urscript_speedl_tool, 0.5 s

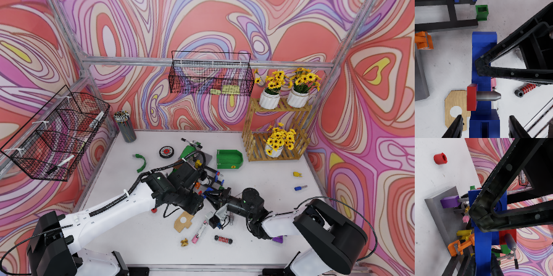R 17 686 347, -90 14 42, -4 -97 25, 12. L -26 671 306, 40 89 21, 76 -20 -62, 44. Camera 818, 2 72 70, 100 -2 0

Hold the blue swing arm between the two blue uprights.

speedl(in_tool([0.000, 0.000, 0.000, 0.00, 0.00, 0.00]), a=5) # right
rq_move(255) # right
speedl(in_tool([0.001, 0.001, 0.000, 0.00, -0.01, 0.00]), a=5) # left
rq_move(255) # left
